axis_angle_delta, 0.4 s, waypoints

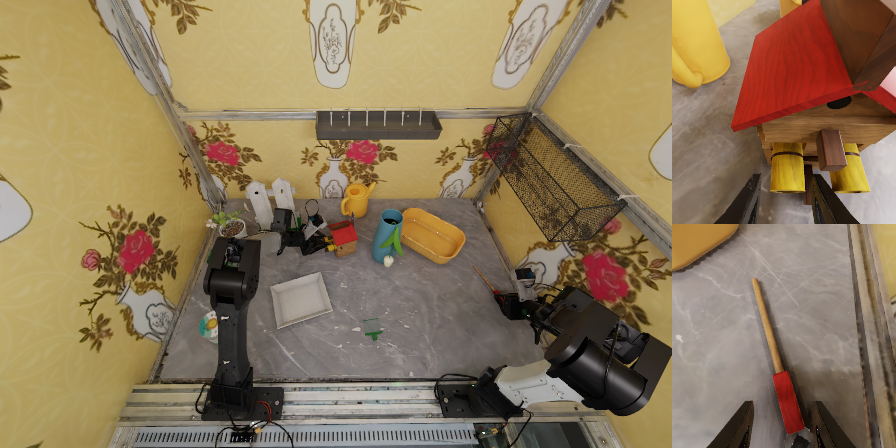R 270 -479 32, 70 6 -71, 6 -100 -3, 40. L 491 106 51, 28 -83 -48, -95 -33 1, 35. Camera -59 61 802, 64 0 -77, -1 -100 -1

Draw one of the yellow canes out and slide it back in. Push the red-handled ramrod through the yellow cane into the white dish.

right position: 1.0 -0.3 -1.4; rotation: -0.78 -0.63 0.00 0.9; gripper: 4.0
left position: 0.1 -0.8 0.2; rotation: -0.21 -0.91 0.34 0.7; gripper: 3.5
